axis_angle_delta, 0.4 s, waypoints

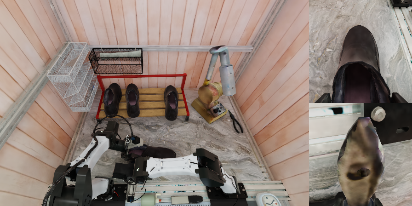R 78 183 63, 24 26 -94, 3 96 27, 33. L 176 144 119, -1 -84 -54, -100 1 0, 68. Camera -120 78 871, 64 -2 -77, -1 -100 1

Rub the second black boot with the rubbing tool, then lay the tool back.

right position: 2.6 3.5 1.2; rotation: 0.34 -0.94 0.04 8.3; gripper: 0.0
left position: -0.2 0.0 -0.3; rotation: 0.64 -0.57 -0.51 1.4; gripper: 2.8
